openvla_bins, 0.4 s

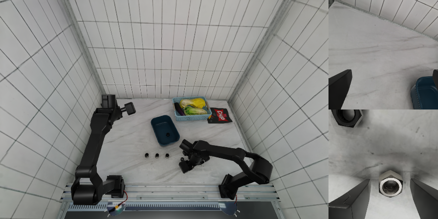R 180 358 840, 0 68 74, 90 -32 30, 42. L -246 9 767, 0 -15 99, 94 -33 -5, 85. Camera 880, 2 -66 -75

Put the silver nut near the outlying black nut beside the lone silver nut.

128 129 129 127 128 127 0 128 128 128 128 128 128 255
